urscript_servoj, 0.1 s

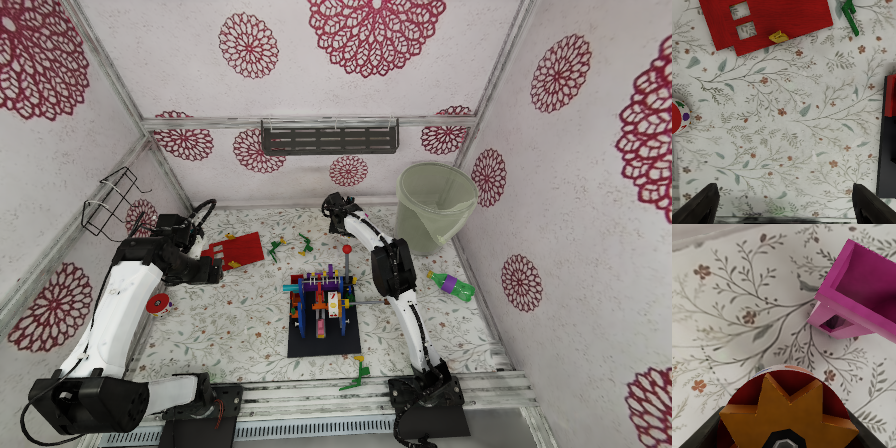R joints 23 144 128 -50 18 36, 556 -120 67, 49 -13 -86, -27 -96 -1, 71. L joints -1 76 79 -75 0 -1, 267 302 234, 32 -1 -95, 0 -100 1, 86. Camera -116 -46 884, 65 -3 -76, -4 -100 0
servoj([0.4017, 2.5161, 2.2275, -0.8744, 0.3082, 0.6347]) # right
rq_move(63) # right
servoj([-0.0089, 1.3208, 1.3766, -1.3145, 0.0071, -0.0176]) # left
rq_move(24) # left

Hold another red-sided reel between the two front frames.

servoj([0.3977, 2.4420, 2.2200, -0.9431, 0.2588, 0.6425]) # right
rq_move(173) # right
servoj([-0.0834, 1.2917, 1.3662, -1.2895, 0.0528, -0.0123]) # left
rq_move(25) # left
